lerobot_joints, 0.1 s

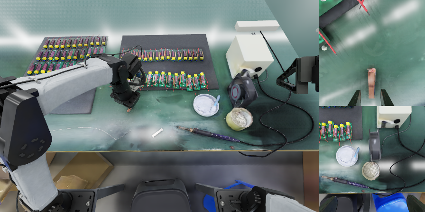R joints -12 78 99 -84 -6 -10, 279 -352 304, 46 0 -89, -1 -100 0, 92. L joints -29 124 95 -61 0 0, 363 113 29, 0 0 -100, -48 -88 0, 27. Camera 85 -27 573, 44 2 -90, 0 -100 -2
{"right_j1.pos": -11.8, "right_j2.pos": 77.9, "right_j3.pos": 98.6, "right_j4.pos": -83.6, "right_j5.pos": -5.5, "right_j6.pos": -10.2, "right_grip.pos": 100, "left_j1.pos": -28.5, "left_j2.pos": 124.2, "left_j3.pos": 95.4, "left_j4.pos": -61.0, "left_j5.pos": -0.2, "left_j6.pos": 0.0, "left_grip.pos": 30}

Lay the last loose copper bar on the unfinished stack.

{"right_j1.pos": -11.8, "right_j2.pos": 77.9, "right_j3.pos": 98.6, "right_j4.pos": -83.6, "right_j5.pos": -5.5, "right_j6.pos": -10.2, "right_grip.pos": 100, "left_j1.pos": -32.0, "left_j2.pos": 116.2, "left_j3.pos": 92.0, "left_j4.pos": -63.9, "left_j5.pos": 0.0, "left_j6.pos": 0.3, "left_grip.pos": 42}
